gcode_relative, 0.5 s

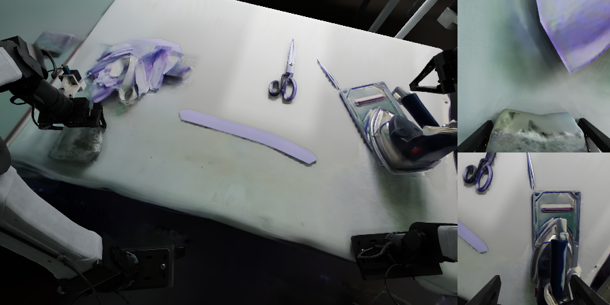R 301 -324 230, 31 6 -95, 18 -98 0, 75. L 356 448 14, 6 -1 -100, -1 -100 1, 94. Camera 46 99 564, 36 -6 -93, -6 -100 4

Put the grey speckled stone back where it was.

T1 G91 G1 X0.0 Y0.0 Z0.0 A0.0 B0.0 C0.0 S75.8
T2 G91 G1 X0.5 Y-1.6 Z0.4 A0.0 B0.0 C0.0 S94.6
